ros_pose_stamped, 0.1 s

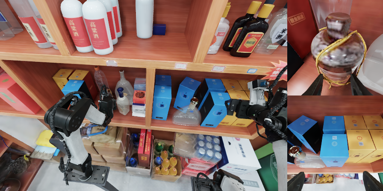R 273 -358 317, 84 -1 -54, -1 -100 1, 94. L 425 323 75, 85 37 -36, 39 -92 -1, 46. Camera -107 12 734, 68 7 -73, 11 -99 0
right_pose: {position: {x: 0.2727, y: -0.3579, z: 0.3166}, orientation: {x: 0.877, y: 0.000, z: 0.480, w: 0.006}}
right_gripper: {position: 0.0940}
left_pose: {position: {x: 0.4253, y: 0.3232, z: 0.0745}, orientation: {x: -0.810, y: -0.162, z: -0.552, w: 0.118}}
left_gripper: {position: 0.0460}

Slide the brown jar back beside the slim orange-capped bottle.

right_pose: {position: {x: 0.2727, y: -0.3579, z: 0.3168}, orientation: {x: 0.877, y: 0.000, z: 0.480, w: 0.006}}
left_pose: {position: {x: 0.3881, y: 0.3070, z: 0.1080}, orientation: {x: -0.820, y: -0.160, z: -0.538, w: 0.110}}
left_gripper: {position: 0.0453}
